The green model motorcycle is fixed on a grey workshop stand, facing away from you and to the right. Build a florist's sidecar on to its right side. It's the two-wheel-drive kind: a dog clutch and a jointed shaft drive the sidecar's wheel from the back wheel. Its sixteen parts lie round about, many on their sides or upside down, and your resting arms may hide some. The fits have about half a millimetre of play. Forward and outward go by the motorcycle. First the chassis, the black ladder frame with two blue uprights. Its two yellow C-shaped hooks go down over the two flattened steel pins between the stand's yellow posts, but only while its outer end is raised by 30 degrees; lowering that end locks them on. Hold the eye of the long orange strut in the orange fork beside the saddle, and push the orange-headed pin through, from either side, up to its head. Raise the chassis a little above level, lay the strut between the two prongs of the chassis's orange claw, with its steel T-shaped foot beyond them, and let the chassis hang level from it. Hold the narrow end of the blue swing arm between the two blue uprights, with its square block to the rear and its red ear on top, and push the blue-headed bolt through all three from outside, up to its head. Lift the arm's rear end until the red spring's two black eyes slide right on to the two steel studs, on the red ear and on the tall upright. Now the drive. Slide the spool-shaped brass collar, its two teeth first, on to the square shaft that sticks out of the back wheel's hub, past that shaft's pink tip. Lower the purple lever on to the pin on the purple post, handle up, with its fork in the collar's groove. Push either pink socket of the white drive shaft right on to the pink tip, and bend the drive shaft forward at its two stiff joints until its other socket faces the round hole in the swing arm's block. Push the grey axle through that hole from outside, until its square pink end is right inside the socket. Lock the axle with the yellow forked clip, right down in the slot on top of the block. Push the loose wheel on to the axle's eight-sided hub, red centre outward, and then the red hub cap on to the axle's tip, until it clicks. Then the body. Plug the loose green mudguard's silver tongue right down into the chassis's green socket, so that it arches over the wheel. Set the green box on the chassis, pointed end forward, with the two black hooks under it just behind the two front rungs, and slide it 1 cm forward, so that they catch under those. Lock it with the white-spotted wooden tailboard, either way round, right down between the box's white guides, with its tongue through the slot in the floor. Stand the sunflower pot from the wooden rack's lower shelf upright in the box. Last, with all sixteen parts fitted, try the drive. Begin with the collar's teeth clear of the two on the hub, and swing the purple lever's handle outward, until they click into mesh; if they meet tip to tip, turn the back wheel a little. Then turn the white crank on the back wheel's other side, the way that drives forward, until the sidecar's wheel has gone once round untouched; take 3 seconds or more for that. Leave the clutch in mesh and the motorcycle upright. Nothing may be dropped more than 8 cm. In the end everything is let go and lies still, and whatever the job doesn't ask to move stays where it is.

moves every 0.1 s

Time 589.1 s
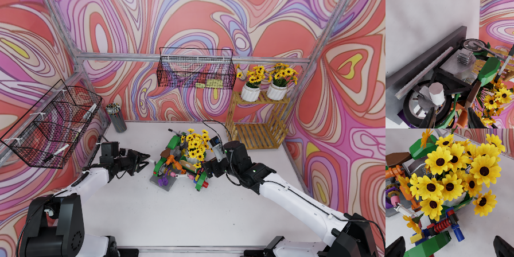C546 R522661354456562565583500556093 L452677365565553555527416548033

L490515498496496502500
L490516497496496502500
L490516497496496502500
L490515497496496502500
